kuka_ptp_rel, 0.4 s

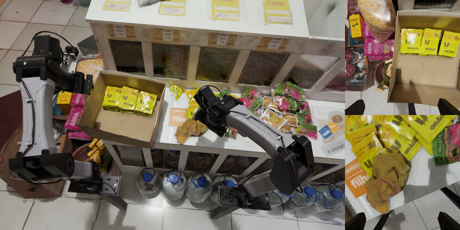R joints 39 84 67 -57 16 67, 265 -146 145, 37 -3 -93, -47 -87 -15, 92. L joints 12 76 99 -84 6 12, 271 356 319, 48 1 -87, -1 -100 -2, 92. Camera -184 -9 919, 52 2 -85, 8 -100 2

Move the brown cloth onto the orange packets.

R: PTP_REL {A1 6.92, A2 11.88, A3 2.59, A4 5.60, A5 1.79, A6 17.35}
